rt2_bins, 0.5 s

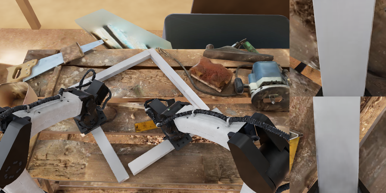R 259 -133 31, 16 -24 -96, -83 -56 0, 40. L 302 200 32, 13 9 -99, 56 -83 0, 40. Camera -35 -11 784, 54 1 -84, 2 -100 0

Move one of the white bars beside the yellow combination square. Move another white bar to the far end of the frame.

0 130 142 123 128 128 127 255 135 135 123 128 128 128 255
